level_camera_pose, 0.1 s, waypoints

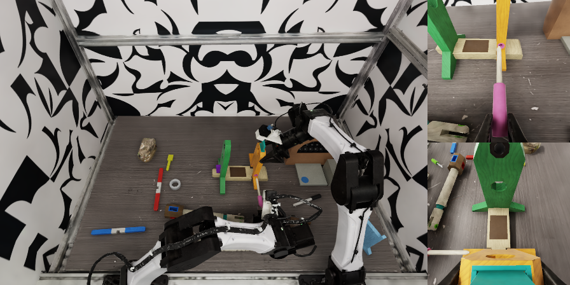R 175 724 541, -76 66 -2, -3 -1 100, 68. L 165 801 354, -5 53 85, 100 6 3, 15. Camera 882, 0 78 63, 100 0 0
R544681385424566498497499600068 L541700339495553585600506503015

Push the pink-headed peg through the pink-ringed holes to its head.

R544682385425566498496499600054 L541700339494553585600507503000
